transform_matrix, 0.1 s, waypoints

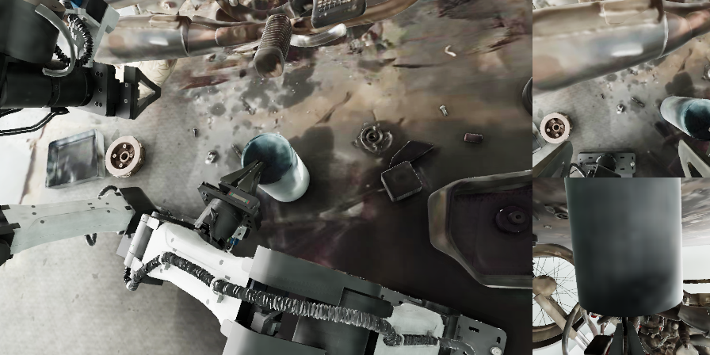R 151 41 182, 93 -11 -35, 14 99 5, 4. L 197 230 315, 46 0 -89, -1 -100 -1, 94. Camera 49 -192 712, 16 37 -92, 33 -90 -30
right matrix: -0.345 0.136 0.929 0.151 0.099 0.989 -0.108 0.041 -0.933 0.054 -0.355 0.182; gripper: 0.004
left matrix: 0.886 -0.011 0.464 0.197 -0.012 -1.000 0.000 0.230 0.464 -0.006 -0.886 0.315; gripper: 0.094

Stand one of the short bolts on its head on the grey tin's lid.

right matrix: -0.358 0.133 0.924 0.149 0.116 0.988 -0.097 0.043 -0.927 0.073 -0.369 0.172; gripper: 0.000
